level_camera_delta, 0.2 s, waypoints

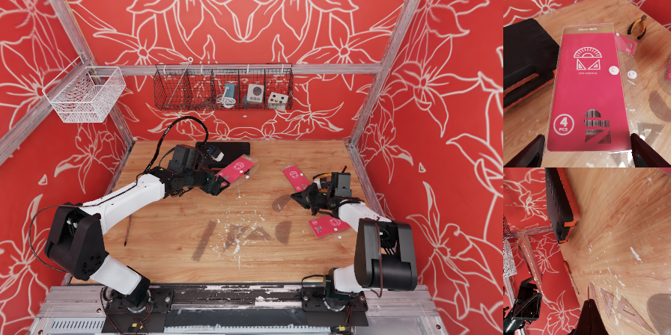R 155 729 512, -73 47 50, 33 88 -35, 1. L -120 669 543, 57 66 50, 74 -14 -66, 80. Camera 848, 0 74 67, 100 0 0

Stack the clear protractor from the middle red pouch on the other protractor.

R512558450474482490499 L500500500500500500459
